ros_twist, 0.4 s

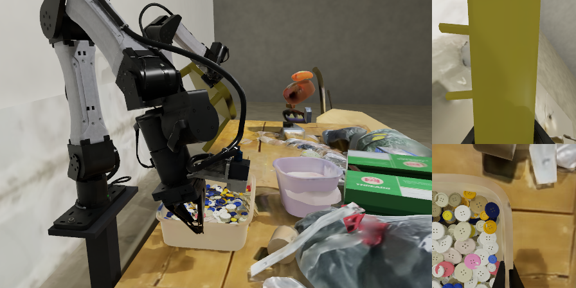R 254 -446 384, 33 0 -95, 0 -100 0, 2. L 110 674 504, -14 89 -44, 66 41 63, 46. Camera 358 -947 668, -14 95 -27, 99 14 0

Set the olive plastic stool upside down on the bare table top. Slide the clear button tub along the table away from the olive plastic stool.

right_twist: {linear: {x: -0.001, y: -0.009, z: 0.000}, angular: {x: 0.00, y: 0.00, z: -0.01}}
right_gripper: {position: 0.000}
left_twist: {linear: {x: 0.030, y: -0.039, z: 0.027}, angular: {x: -0.06, y: 0.24, z: -0.14}}
left_gripper: {position: 0.001}
